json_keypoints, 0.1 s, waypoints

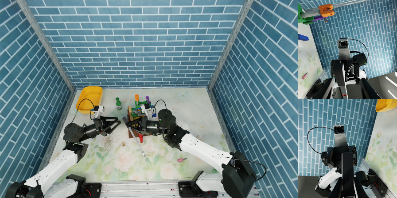R 226 40 297, 16 98 -10, 19 -13 -97, 18. L 241 99 310, 31 -94 15, -23 8 97, 45. Camera -126 -45 914, 64 -1 -77, -2 -100 0
{"right": {"points": [207.3, -78.1, 309.5, 222.6, 42.3, 315.5, 229.7, 37.3, 278.7]}, "left": {"points": [203.5, 211.9, 291.4, 233.8, 102.1, 341.1, 248.6, 96.9, 278.4]}}

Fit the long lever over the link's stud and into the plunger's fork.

{"right": {"points": [202.6, -83.5, 317.8, 221.7, 35.4, 321.9, 226.2, 33.6, 302.5]}, "left": {"points": [203.5, 211.9, 290.9, 233.9, 102.4, 341.2, 248.3, 96.7, 278.1]}}
